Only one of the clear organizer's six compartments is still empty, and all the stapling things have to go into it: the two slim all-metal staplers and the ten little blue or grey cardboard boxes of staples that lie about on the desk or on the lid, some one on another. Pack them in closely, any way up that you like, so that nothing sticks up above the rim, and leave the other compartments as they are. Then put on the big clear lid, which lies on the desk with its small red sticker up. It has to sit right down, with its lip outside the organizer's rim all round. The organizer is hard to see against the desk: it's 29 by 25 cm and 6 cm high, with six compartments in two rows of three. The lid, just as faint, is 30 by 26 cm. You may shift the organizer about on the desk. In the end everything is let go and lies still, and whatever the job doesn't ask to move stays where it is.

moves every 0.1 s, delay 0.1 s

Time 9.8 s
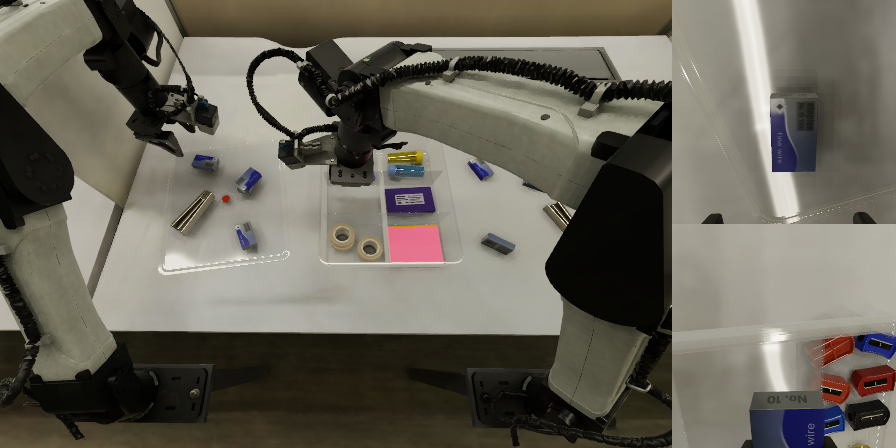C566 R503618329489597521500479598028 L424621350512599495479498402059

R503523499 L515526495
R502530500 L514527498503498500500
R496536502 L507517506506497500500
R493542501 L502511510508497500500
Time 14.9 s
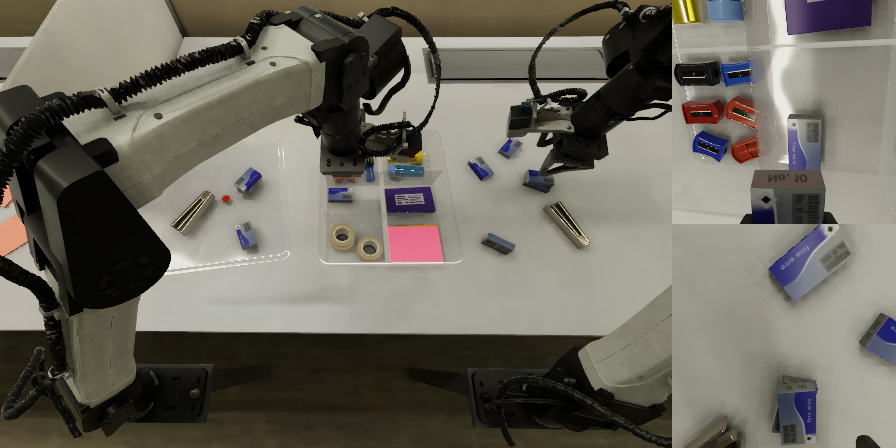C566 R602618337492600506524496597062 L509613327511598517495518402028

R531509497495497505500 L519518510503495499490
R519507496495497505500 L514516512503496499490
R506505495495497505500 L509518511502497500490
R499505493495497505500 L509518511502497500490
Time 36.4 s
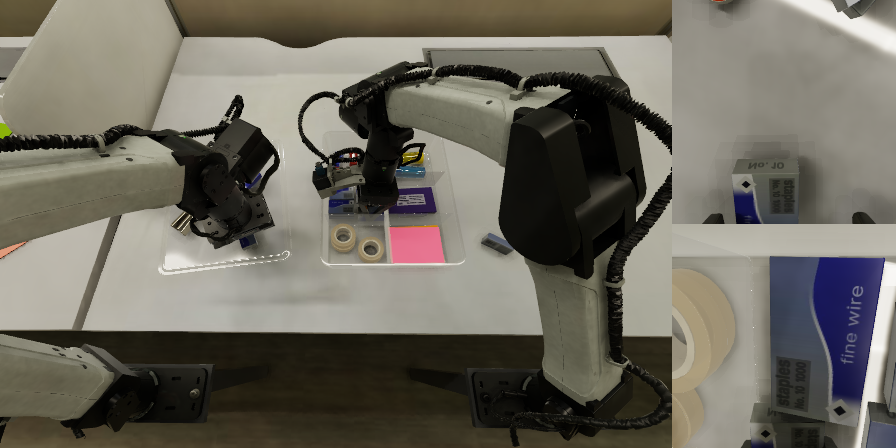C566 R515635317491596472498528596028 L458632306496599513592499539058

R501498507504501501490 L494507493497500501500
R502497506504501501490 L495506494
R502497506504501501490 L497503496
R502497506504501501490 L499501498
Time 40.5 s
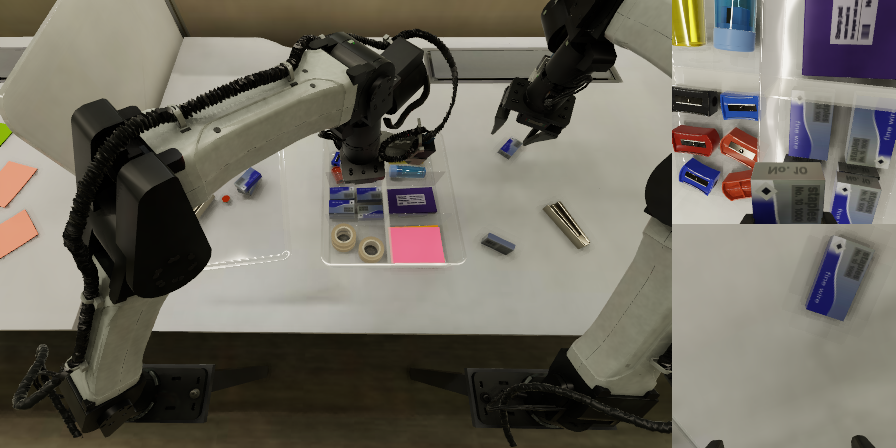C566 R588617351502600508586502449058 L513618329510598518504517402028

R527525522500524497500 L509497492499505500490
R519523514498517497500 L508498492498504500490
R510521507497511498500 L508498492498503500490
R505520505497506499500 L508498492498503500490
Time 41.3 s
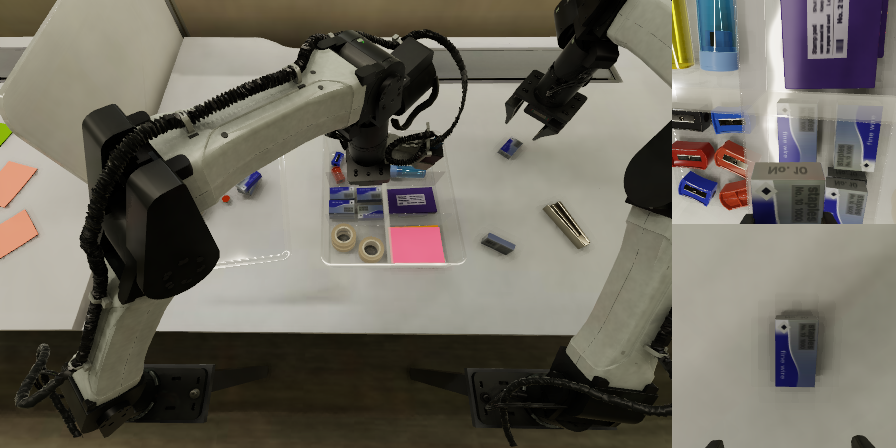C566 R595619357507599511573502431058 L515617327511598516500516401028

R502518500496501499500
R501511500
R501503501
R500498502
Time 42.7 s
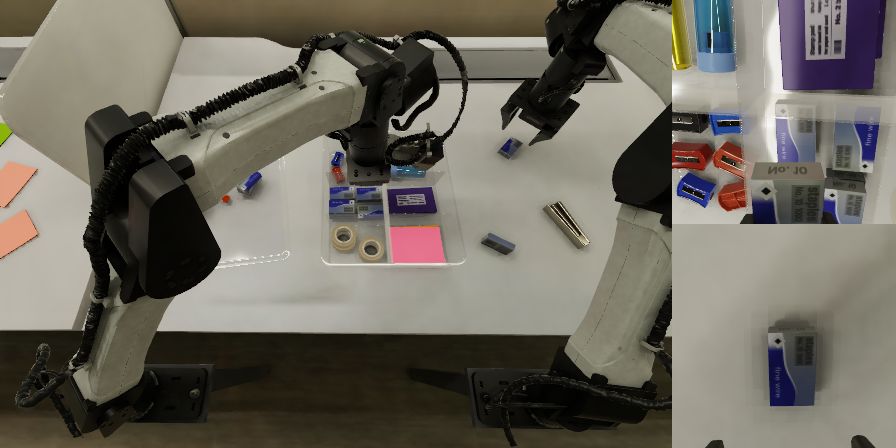C566 R596625357508599507572499430058 L515618327511598515500515401028

R512529509 L501531503
R509524509 L508527505
R505520508504498500500 L513525505502500498490
R502518506503498500500 L511523504
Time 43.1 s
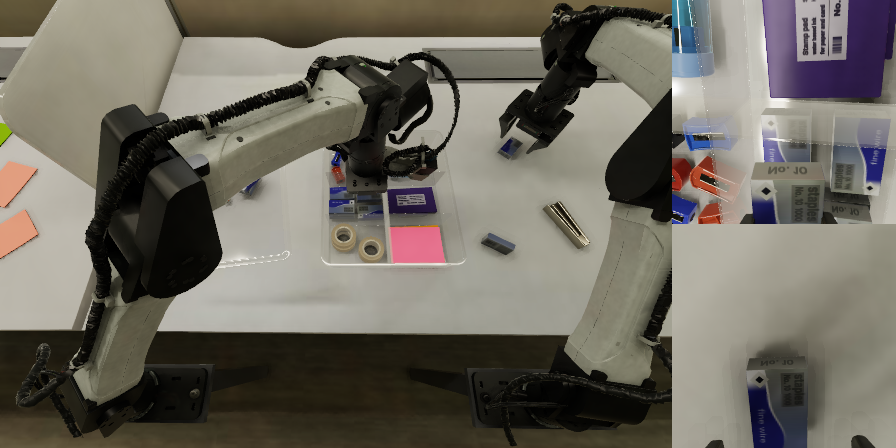C566 R598632357508600504570498429058 L516626327510598515500515401028

R501516506503498500500 L507520502
R502509508503498500500 L506511501
R502508507503498500500 L505506500
R501507505 L503505499
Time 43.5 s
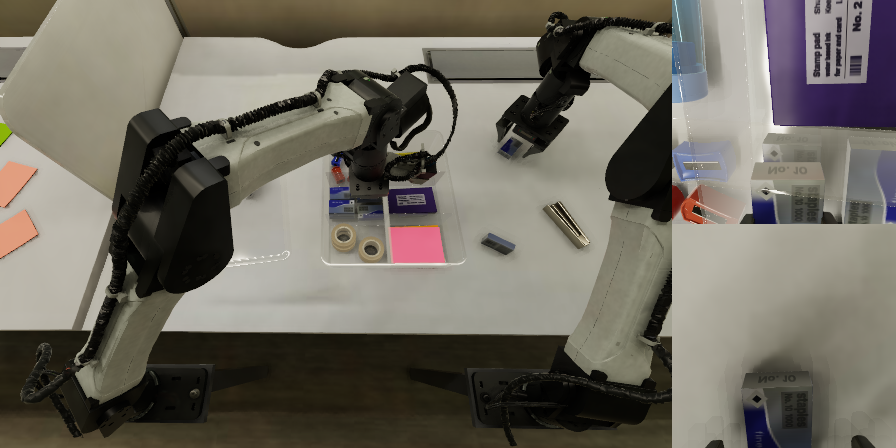C566 R598634357508600505571498429058 L517630328511598515500515401028

R501506505 L502505498
R501506504 L501504498
R501506504
R501505503
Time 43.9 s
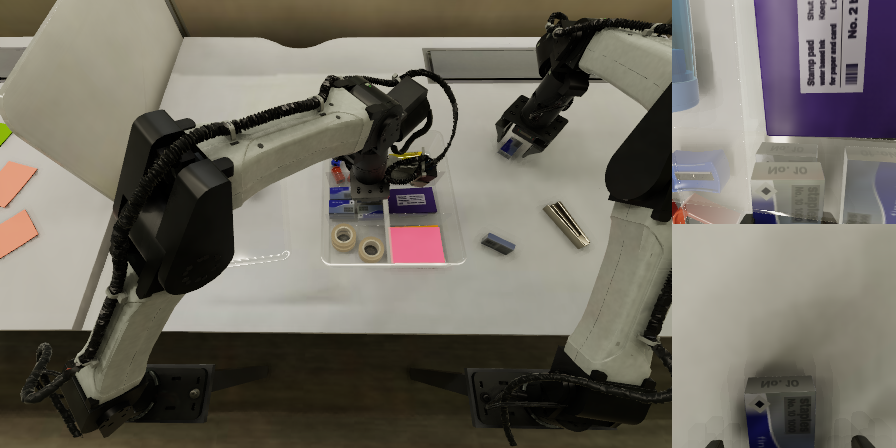C566 R598635358508600506571499430058 L517632327511598515499515401028

R501504502 L500498501
R501503501 L500498501
R500502500 L499498500
L499498500
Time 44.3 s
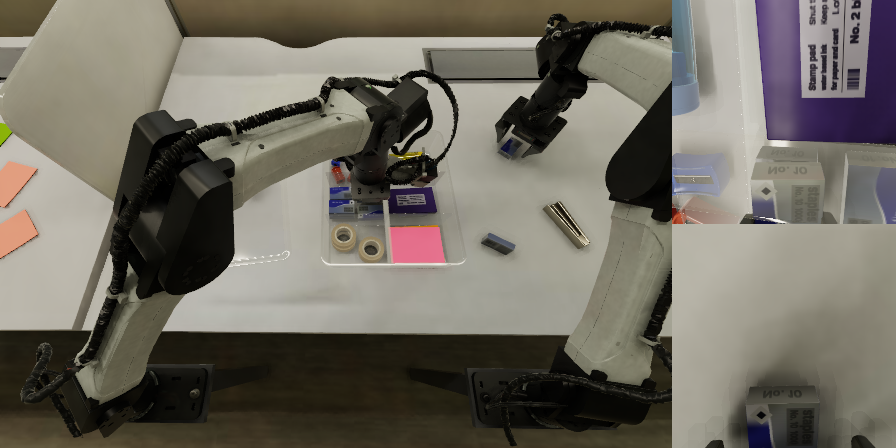C566 R599636358508599507572499430058 L517632327511598515500515401028

L499498500
L500497501
L500497501
L500497501
L500497501
L500497501
L500497500
L500497501
L500497500
L500498501
L500498501
L500498501
L500498501
L500498501
R500500500500500500460 L500498501500501500514
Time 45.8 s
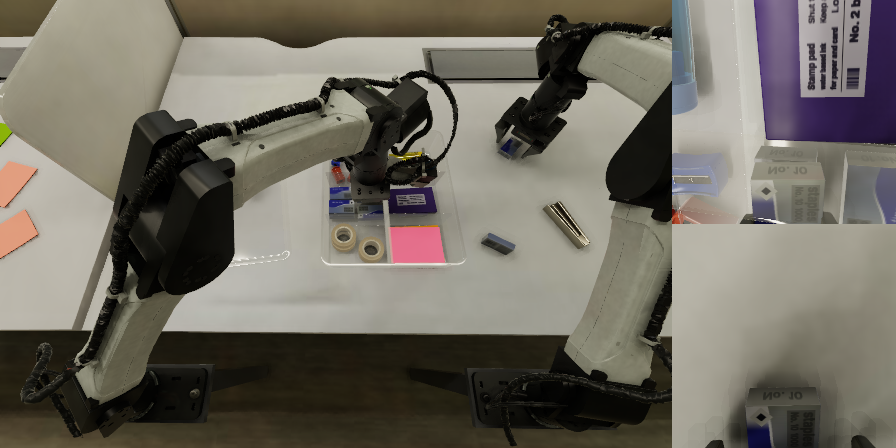C566 R599636358508599507572499430058 L517632327511598515500515401028

R500500500499500500460 L500498500500501500505
R499489499499498500476 L499488500
R498478499500496500487 L498479498
R490464496500489501487 L497464497500499500500
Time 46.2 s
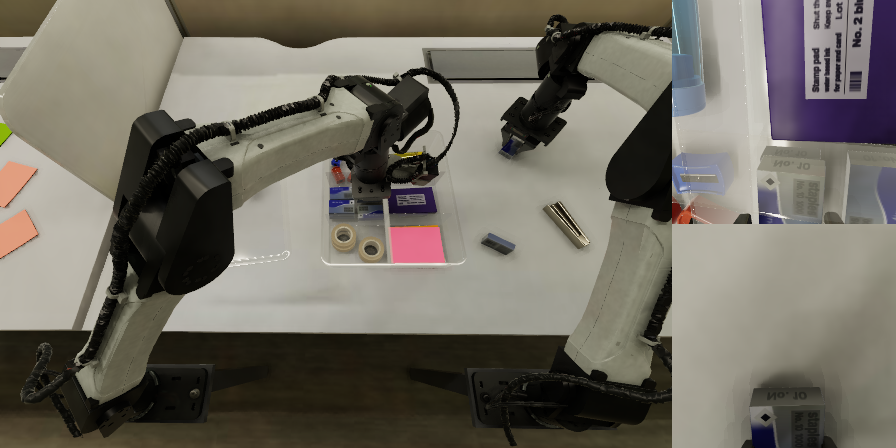C566 R599636358507600507572499431028 L518630328512598516500516401033

R482452493501483501487 L496455496500498500500
R471447488502469502490 L481449497499488498529
R462442485504457503490 L468445498499479496529
R449439481505448505490 L446459499496469496516
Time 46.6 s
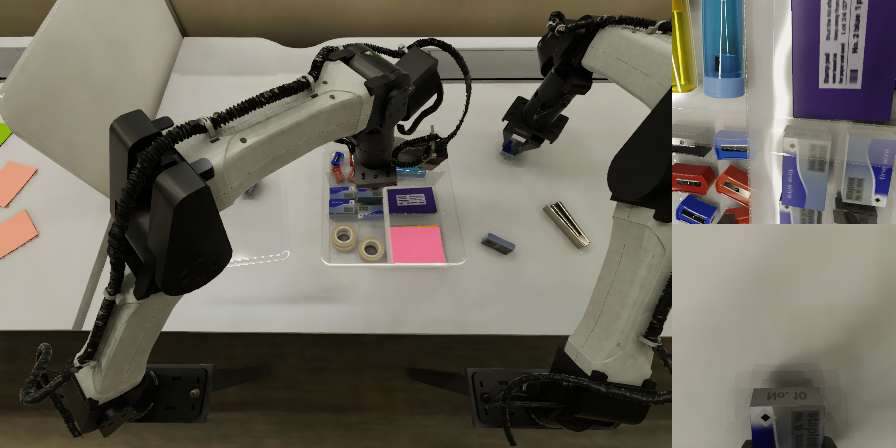C566 R595631355504600505585499448028 L517617328513598517507517402061

R443442477505443505490 L429474503494462496500
R440450473504442506490 L417491505491458498500
R441456470503443506490 L418501506490457498500
R441461469503446505490 L425505505491459497500
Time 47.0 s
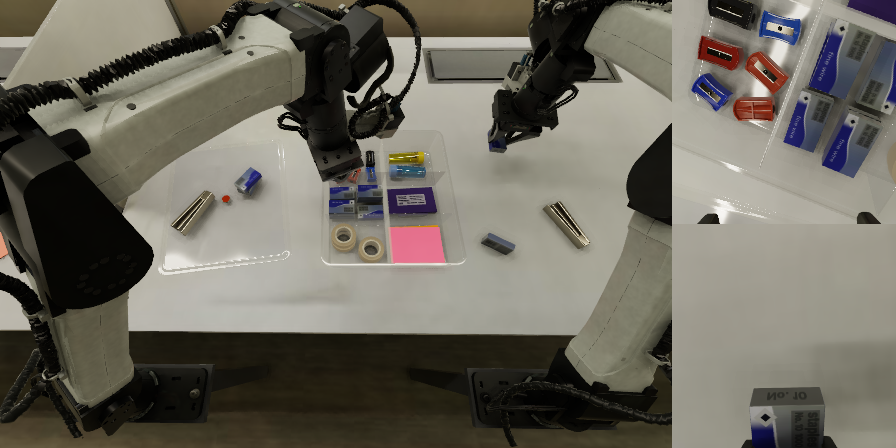C566 R578620350495600507600506499028 L493610330507599515544511411062

R441464469503448505490 L430505504493461495500
R439470467502450505490 L431507505495465493500
R438474466501452505490 L431510506498467492500
R439478463500453505490 L439511504499472493500
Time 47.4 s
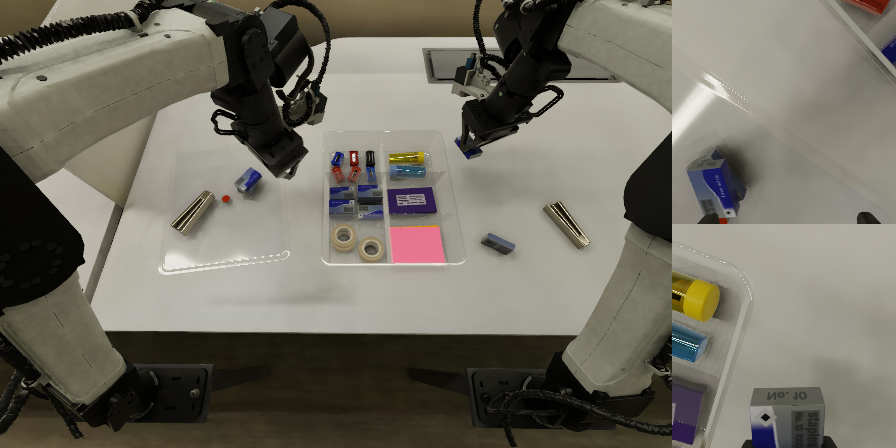C566 R560617343488599501588510547028 L468614331503600509575504434062

R439480462500453505490 L449512502499477494500
R441480462500454506490 L468508501500484494500
R443479463500454506490 L480506500500489495500
R448481465499459505490 L492501499501494495500
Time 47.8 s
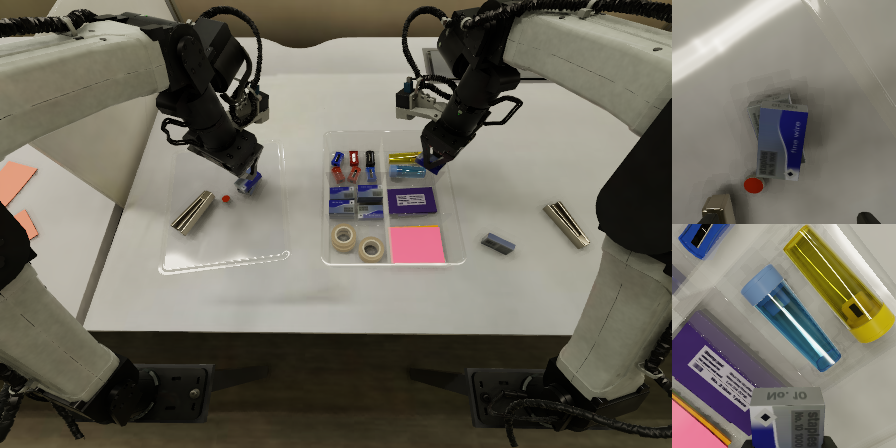C566 R541618334486599493558514581028 L453618332502600508587502451062

R452483468499462504490 L498499499501497495500
R455486472499466504490 L500498498501498496500
R455491475498468503490 L500498498501498496500
R459498475496471502490 L499498498501498497500
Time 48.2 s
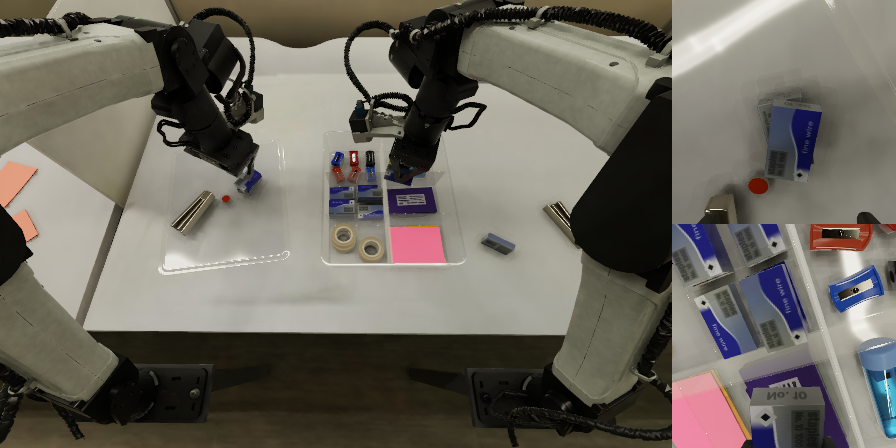C566 R526617327487599489525514596028 L453618332503600508588501452062

R462501475495473502490 L499498498501498497500
R473497479496480501490 L499498498501498497500
R481493484497485502490
R489489489498491502490
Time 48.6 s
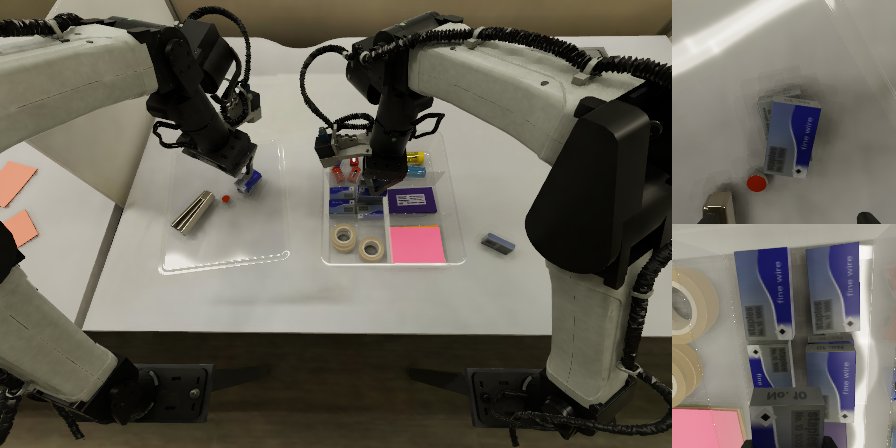C566 R516620322490598484504516599028 L452617332505599509589499454062

R494489491498494501490
R496489491497496501490
R496490491497497501490
R496490490497497501490
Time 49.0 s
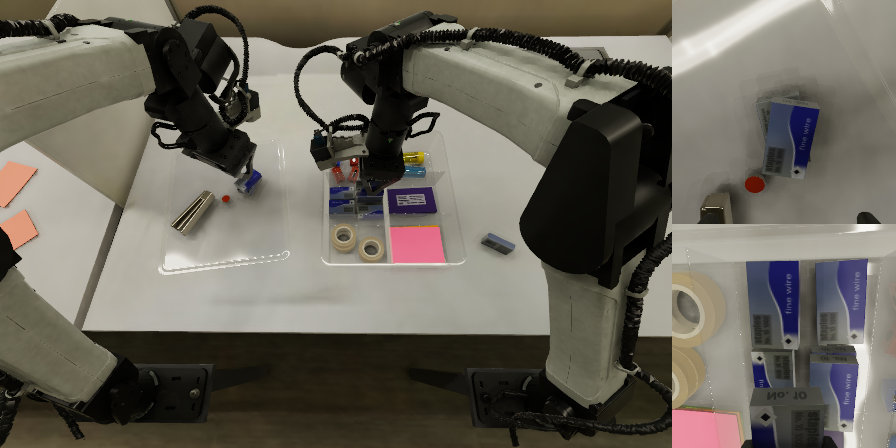C566 R515620323490598484501516599028 L452617332506599509589499454062

R496490490497498501490
R496491492498498501490
R497494494
R499496496
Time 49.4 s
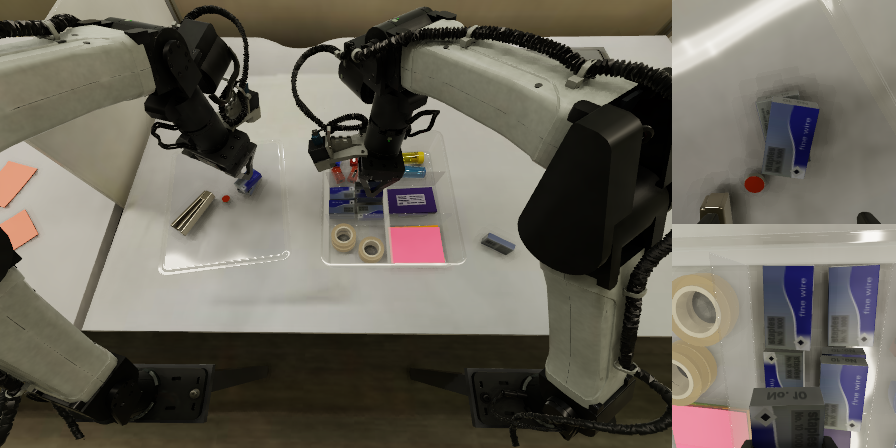C566 R514618321490598482499518598028 L452617332506599509589499454062

R500497499
R500497500
R500497501
R500498501
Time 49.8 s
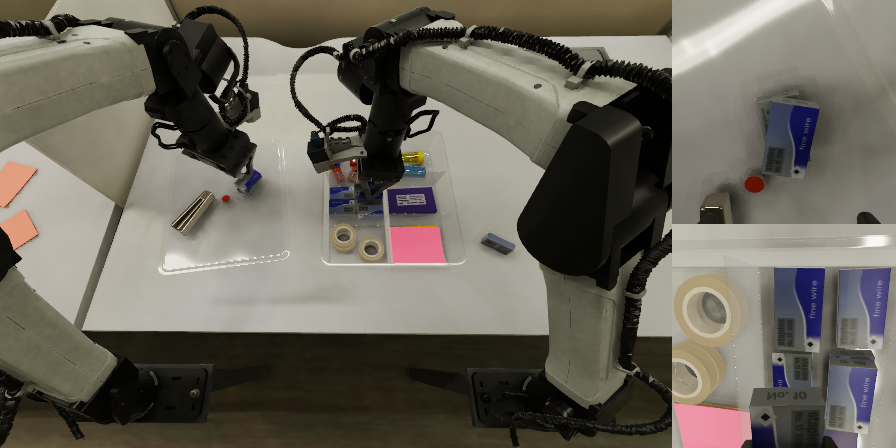C566 R514618320490598481499519598028 L452617332506599509589499454062

R500498501
R500498501
R500498501
R500498501
R500498501
R500498501
R500498501
R500498501
hold
R500498501
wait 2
R501505501 L503511505
R501511501 L505522511
R502520499 L507532513500499500500
R503525498 L508543513
R508522500 L506545508
R511516504503500502490 L504540506
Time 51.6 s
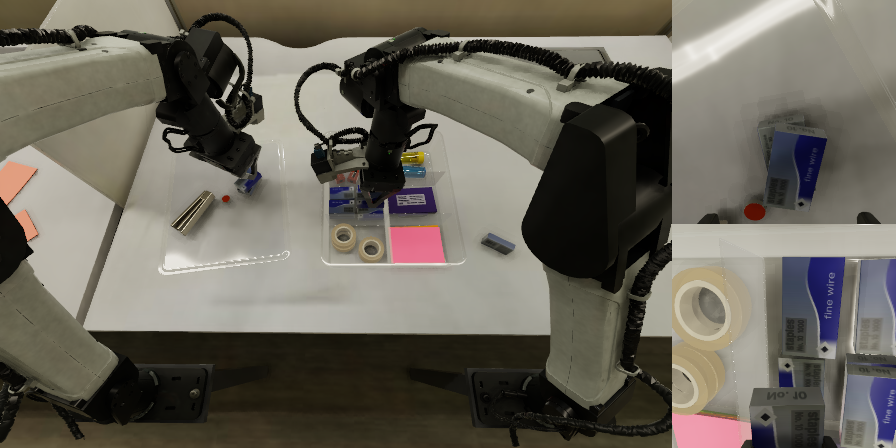C566 R516625317491597478499522598028 L453625335506599510589499455062

R508513507504500502490 L503531504
R504514508503500502490 L504526504
R502512508 L504521503
R502509507 L503519502
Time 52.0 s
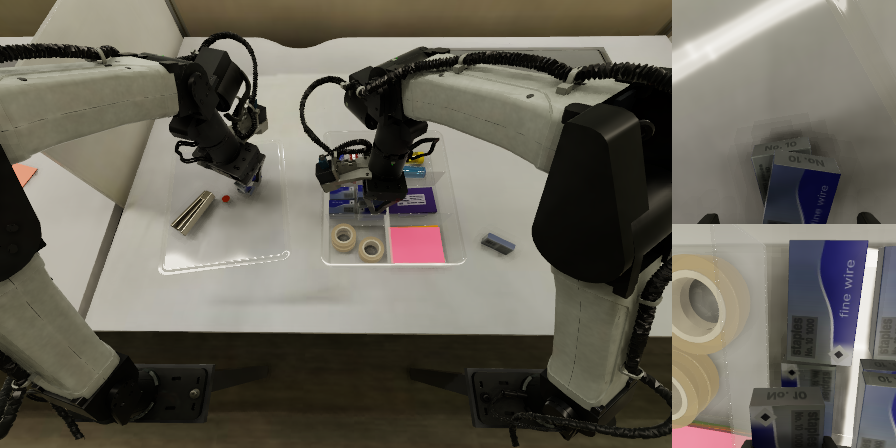C566 R517628317490598480498520598028 L453629335507599511589499455062

R503508505 L502517501
R504508504 L502516499497500501500
R505508503 L502516498497500502500
R505508503 L502516498497500502500
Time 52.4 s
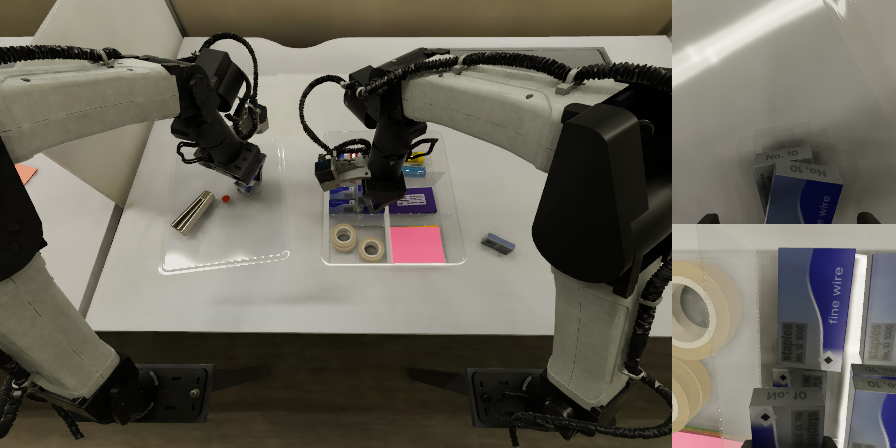C566 R516628318489598481497518598028 L454630336507599512589499455062

R504507502 L501514499497500501500
R503505502 L501508499
R501505500 L501502500
R501505499
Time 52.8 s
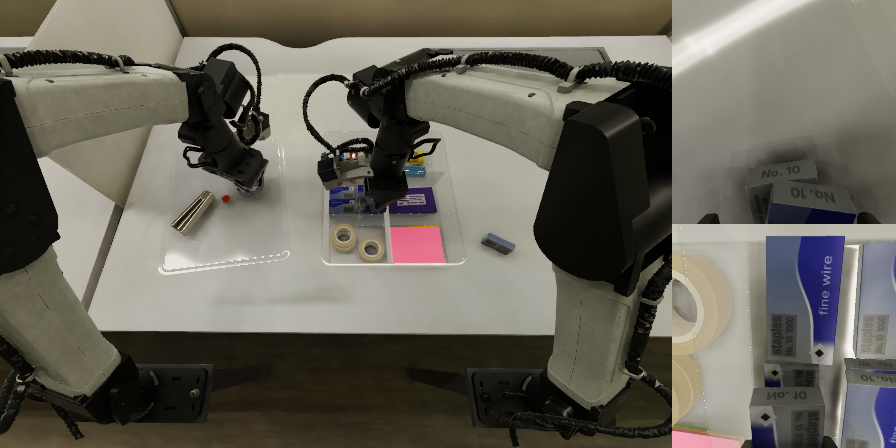C566 R517628319489598482498518598028 L453634335506599509590499456062

R501505499
R501504499
R501504499
R501504499
R501504499
R500503499
R500503499
R500502500
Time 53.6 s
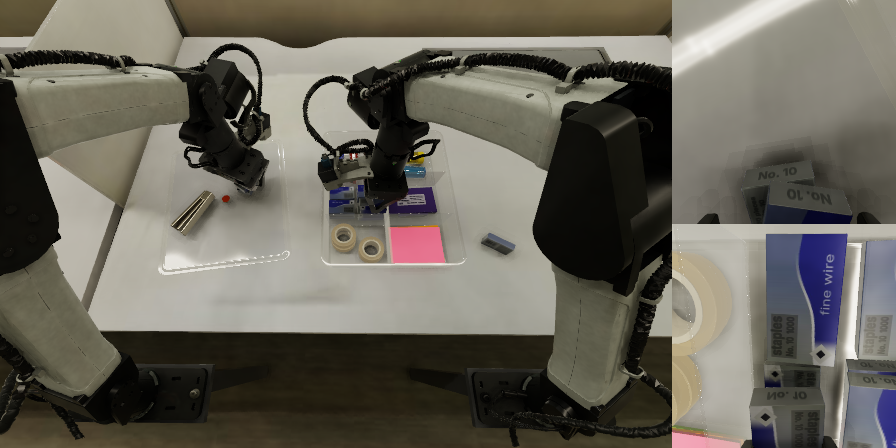C566 R518629318489598481498519598028 L454634335506599509589499455062

hold
hold
hold
hold
R500499500500500500514 L500499501500500500460
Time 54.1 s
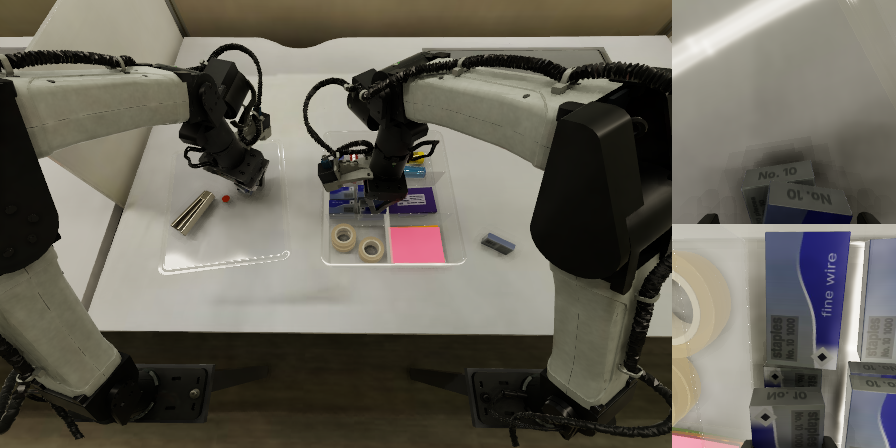C566 R518630318489598481498519598028 L454634335506599509589499455062

R500499499500500500505 L500499501500500500460
R501490499 L500499500500500500471
R501480499500500499495 L500500499500500501486
R502466498 L500489499500501501486
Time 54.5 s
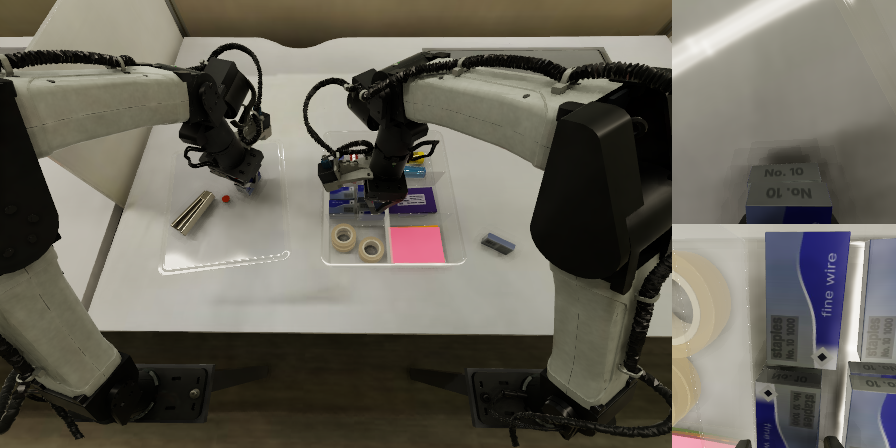C566 R518629318490598481498519598033 L454634335506599509589498455029

R502454498499501499500 L501477498499503501486
R516448496502505499514 L510462497500509501490
R530446493505509500514 L518451496501515502490
R555457486507514499507 L530450489502530504490
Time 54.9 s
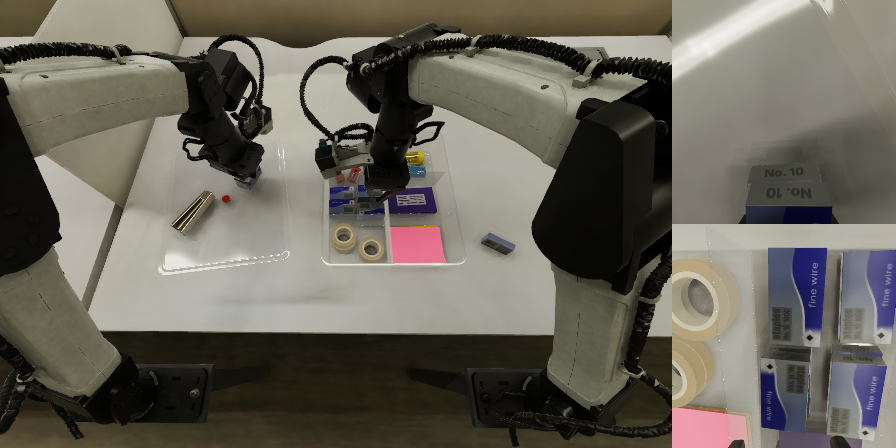C566 R519620319489598482500518598046 L457627337506599509587499451029

R571466483510518500500 L537451483503542506490
R578477480511519499500 L543457481504547507490
R576485483512518499500 L546459483505548507490
R573489486514518499500 L553468487507544505490
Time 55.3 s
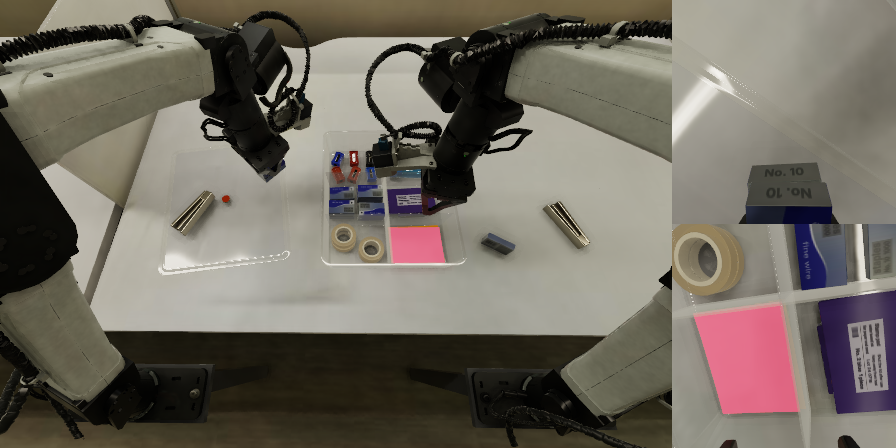C566 R544613310487598487520516597046 L473617333507599510559505419029

R572491487515517499500 L559479489508541504490
R569499489514515498500 L557497489506537504490
R566506490514513497500 L554512490504534505490
R554514490510511497500 L543520492503527505490
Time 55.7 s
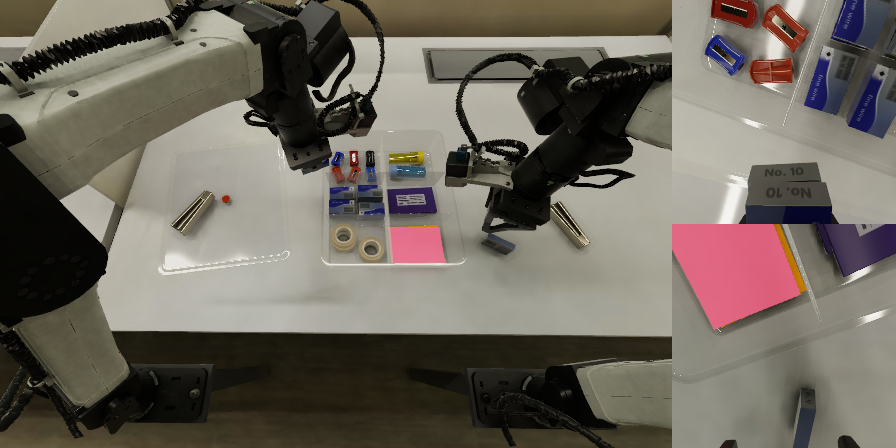C566 R568615302486599496541509591046 L495611329511598516522513403029

R544518490508509497500 L537520495503522503490
R529512496508505497500 L526513498503516502490
R519506501508502497500 L520507503504511500490
R511498506509500497500 L511502506504507499490
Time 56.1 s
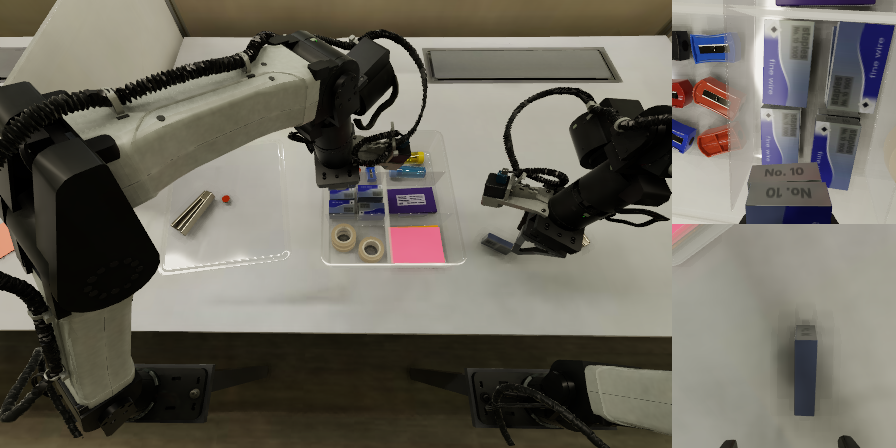C566 R579622297487599497550509586046 L504618325510599513503513401029

R506494507508499497500 L506500507503504499490
R504492506507499497500 L504500507503503500490
R504492504506499497500 L503500507502502500490
R504492504506500497500 L503500507
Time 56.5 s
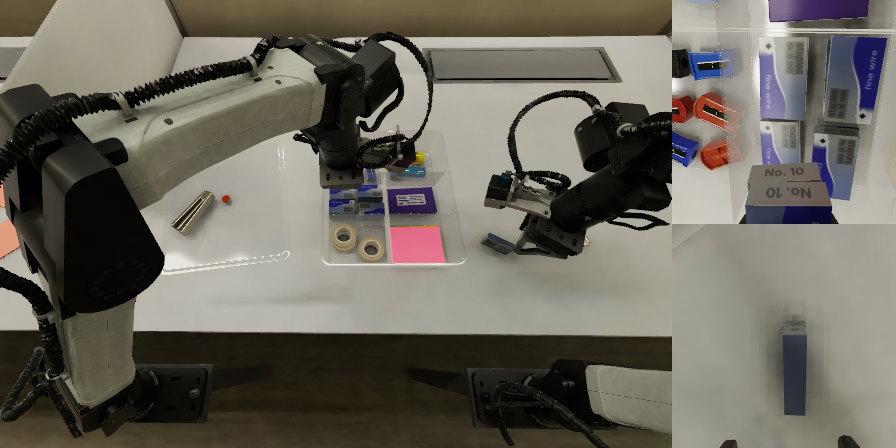C566 R580623298487599499550507586046 L505617325511598514501514401029

R503492504506500497500 L502501506
R503494503505500498500 L501502504
R502497501 L500501503
L500500503
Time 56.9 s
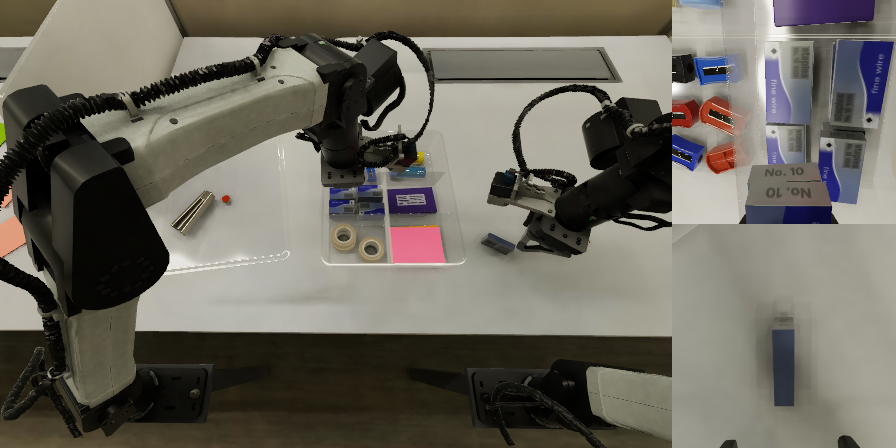C566 R581621298489599504550502587046 L505618326511598514500514401029

L501499502
L501499501
hold
hold
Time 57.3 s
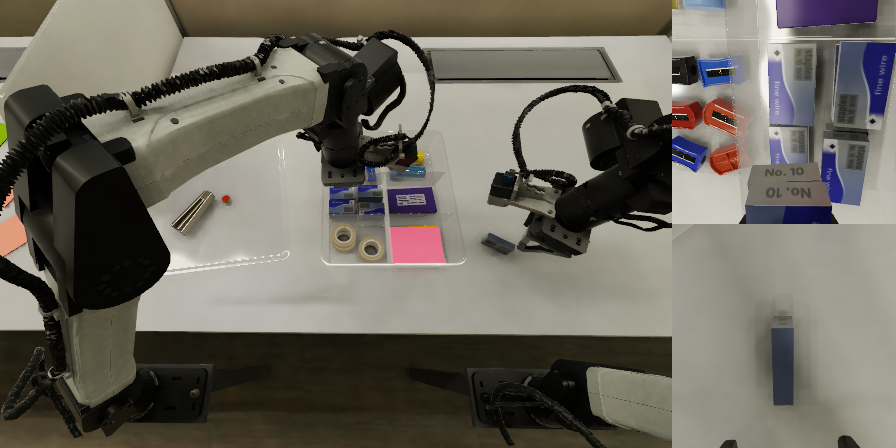C566 R581621298490599504550501587046 L505618326511598515499515401029

hold
R494507504 L500507502
R489514508 L501513505
R487522509 L500521506
R486529508 L498528505500500500490
R490529505 L490526502
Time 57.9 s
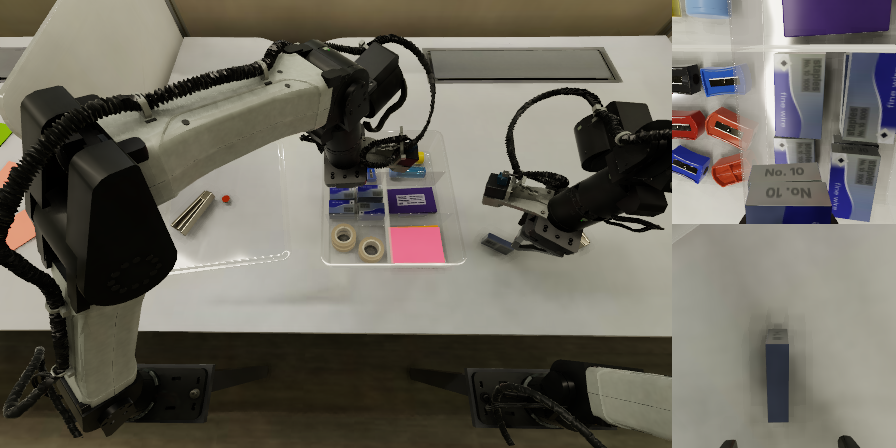C566 R579625300490599506549500587046 L507621328512598516499516401029

R494525504 L482522500
R496519504 L484519501
R496516503 L491513502
R496513501 L497504502
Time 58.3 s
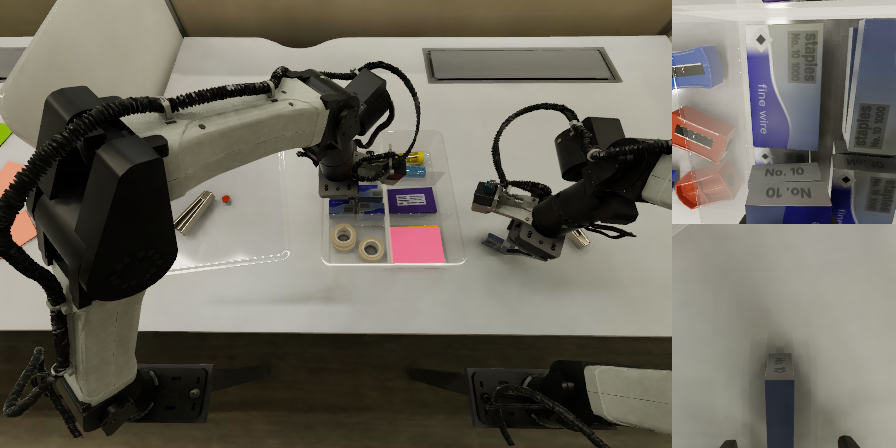C566 R578630300490599506549500587046 L503630328510598514499514401029

R496510501
R496508500 L497498499
R496508499497501500500 L496498498
R496508498497501500500 L496496498
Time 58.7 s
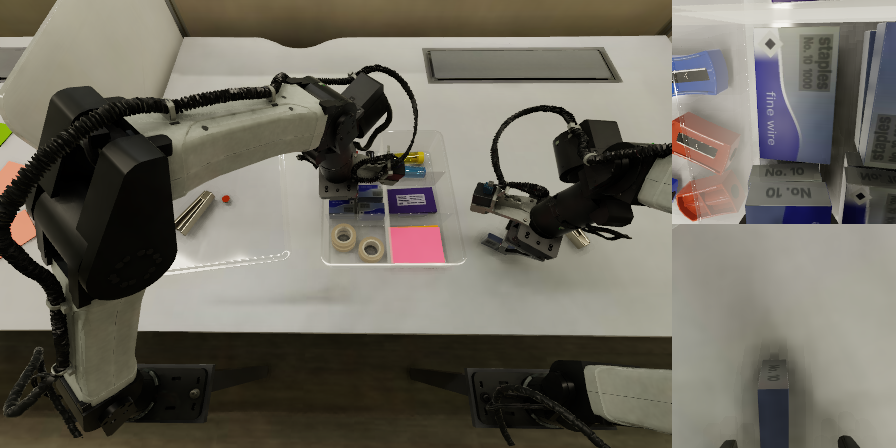C566 R579631301490599508549498587046 L503632328511598515499515401029

R496508498496501500500 L497493500
R496506498497500500500 L498492501
R498503499 L498492501
L499492501
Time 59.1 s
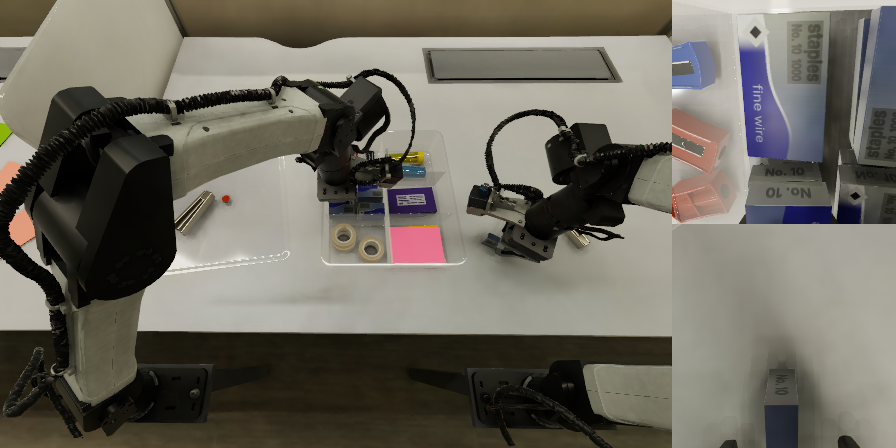C566 R578633300490599505550501587046 L502632328511598515499515401029

L500493500
L500496499
hold
L499502499
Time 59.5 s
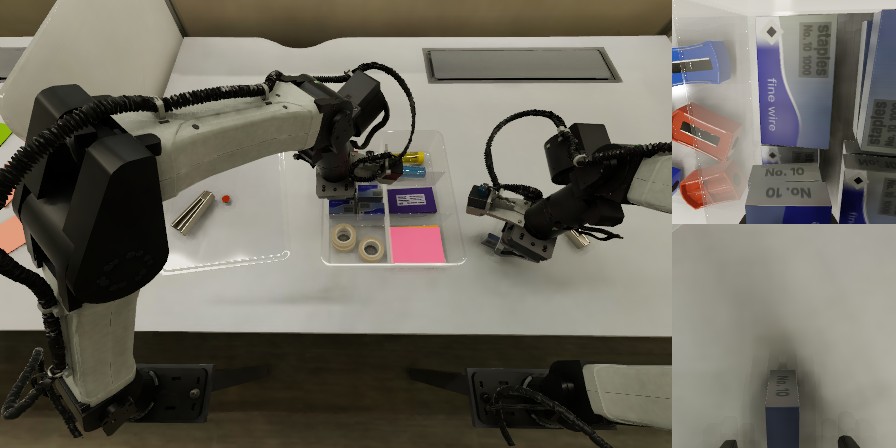C566 R578633300490599505550501587046 L503630328512598516499516401028

L500502499
L500502499
hold
L500502499
L500502499
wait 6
R500500500500500500460 L500501499499500501514
R499500499499500500460 L500502499499500501505
R499489499499500500476 L500493500
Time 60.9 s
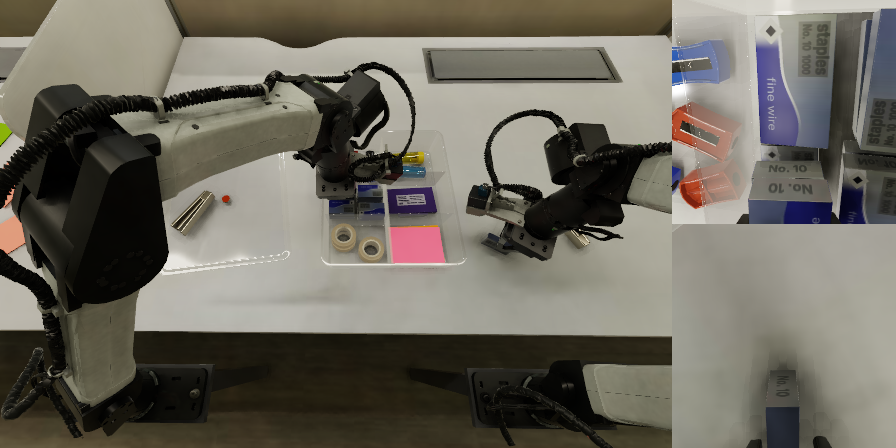C566 R578633300490599505550501587012 L503630328512598516499516401037

R500478498499499500489 L499484500
R498459499501499499489 L500474501
R495443499502498498489 L499468501
R481440510513492494490 L491457498498496501529
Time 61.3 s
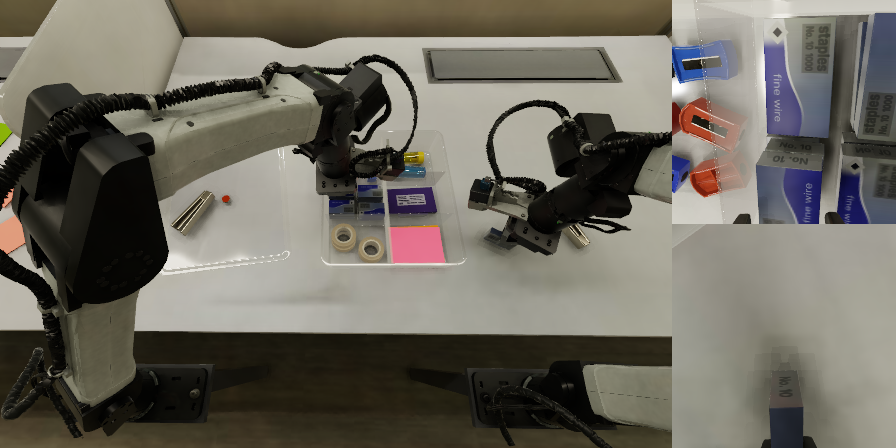C566 R577625302491599506548499588012 L503625329511598516499516401033

R469444520521487490490 L482448494496491501529
R451463524523486491490 L463454493496478499515
R441475531524488493490 L447464493497465496500
R435483539525490496490 L431479489496461496500
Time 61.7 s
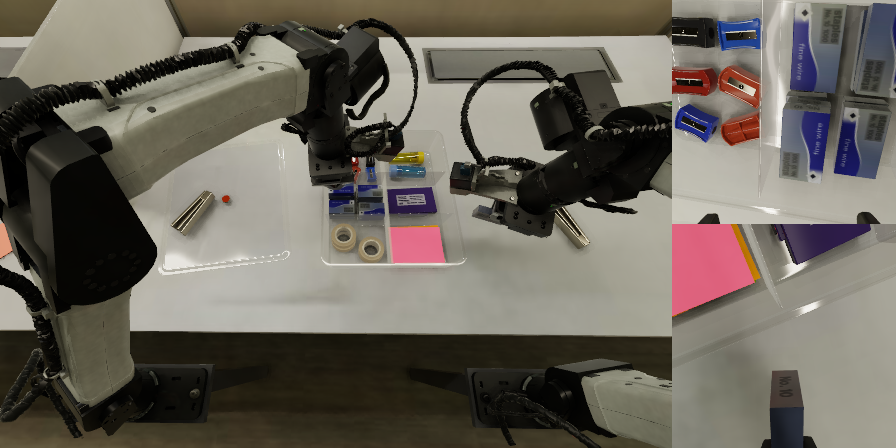C566 R561613307496597522527480594012 L495613328510598516514514402062

R431484545526491498490 L425492487495461496500
R432488547525491499490 L426501487495463496500
R432489546524491500490 L429505487496465494500
R437490542522493501490 L431505489498467493500
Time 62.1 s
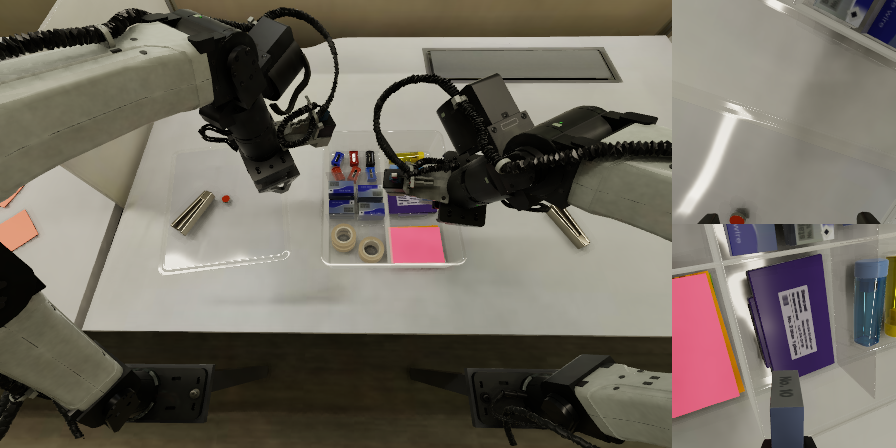C566 R538614315495592538508462592012 L467612323503599510551507414062

R439490540520494503490 L431505489499469493500
R446491536518495504490 L432505490500470493500
R452493533516495504490 L433506489500471493500
R465493526513497504490 L443506491500475494500
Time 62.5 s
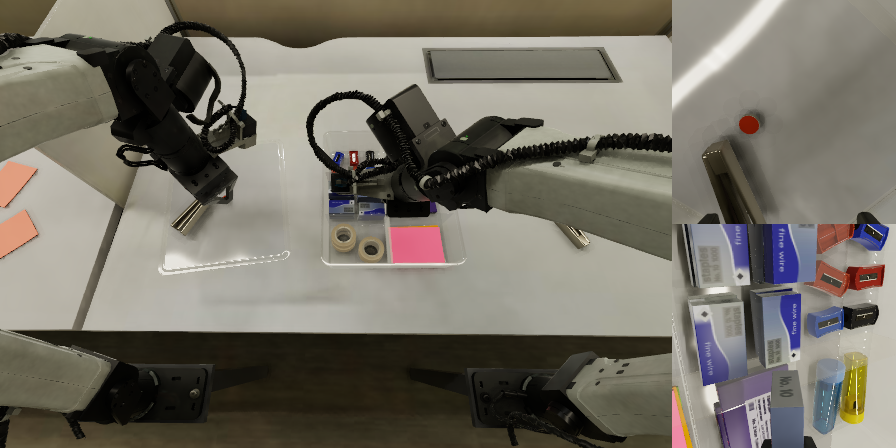C566 R521616322491587548498452588012 L441615318503600508577503436062

R474493521510498503490 L452505493501479494500
R484490517508500503490 L470503496501486495500
R489488515507500503490 L482502498502490496500
R492487514507501503490 L495500500502495496500
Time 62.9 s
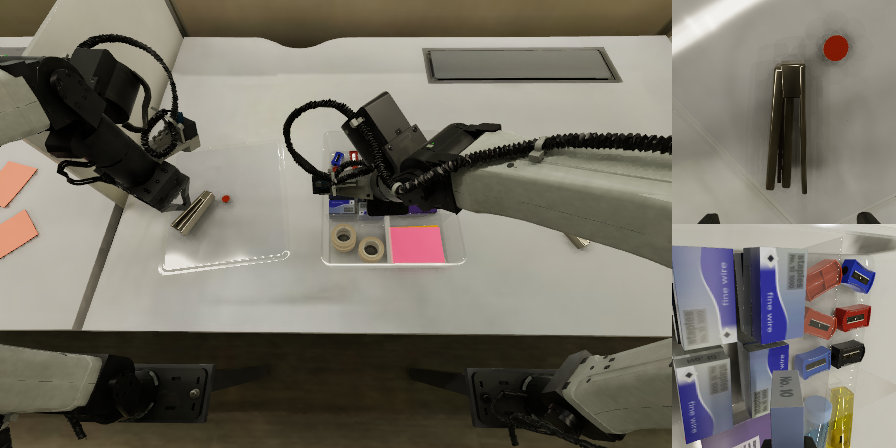C566 R516618324490586550496449586012 L426616316503600507588501453062

R493488513506501503490 L502500501502498496500
R493488513506500503490 L504499502502499497500
R493489512506500503490 L504499502502499497500
R494491510505500503490 L504499502502499497500
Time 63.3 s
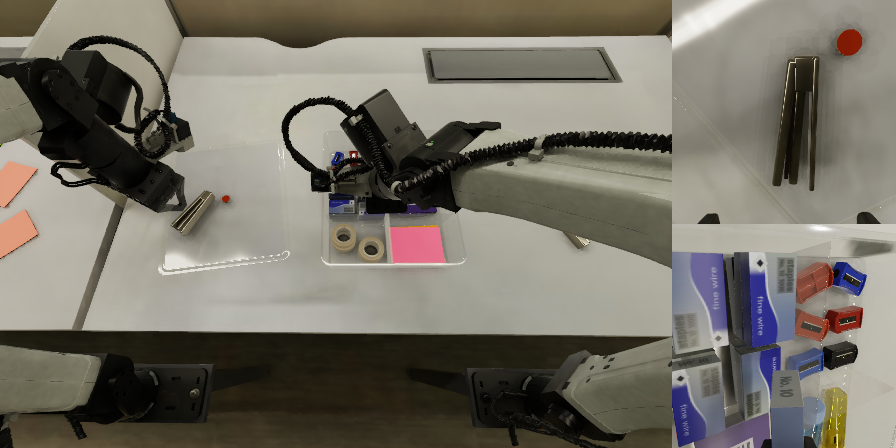C566 R515616325489585552497447585012 L425616315504600507589500454062

R497494507504501502490 L504499502502499497500
R499497504 L503499501502499498500
R500498502 L502499501
hold
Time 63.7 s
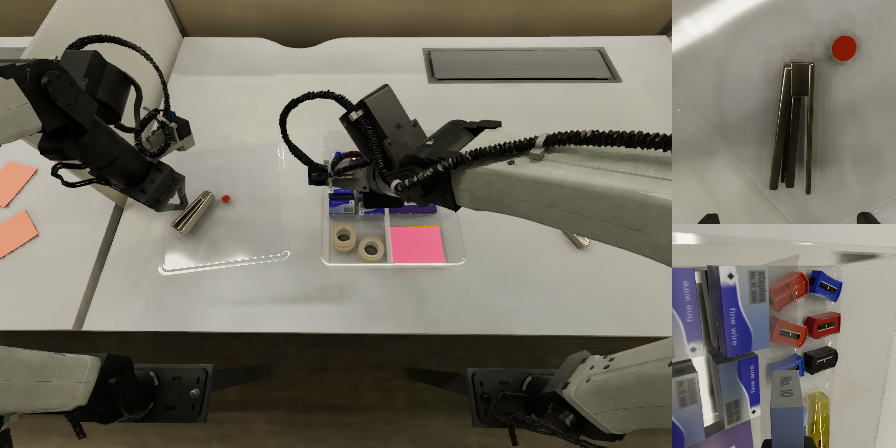C566 R514615327488583555498444583012 L426616316505599508589499454062

hold
hold
hold
hold
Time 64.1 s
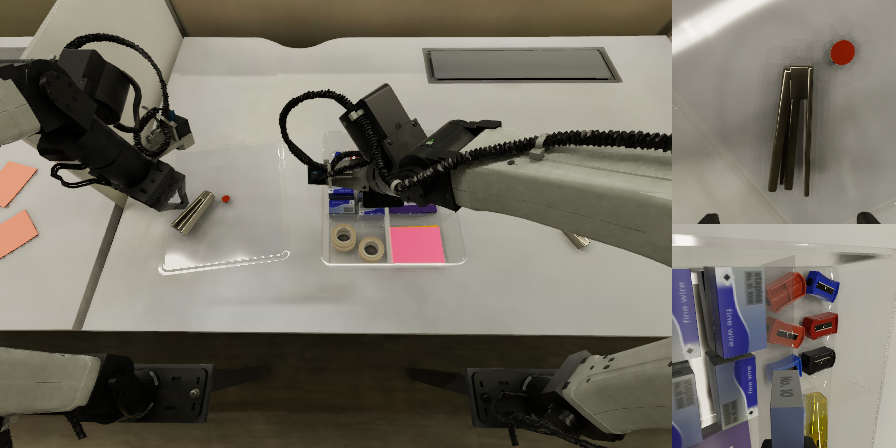C566 R514615327488582555498444583012 L426616316506599509589499455062

R501507501 L502512504
R501513502 L504524509501500500500
R503519501 L505534511
R506526499 L506541512
R514524497 L505540510
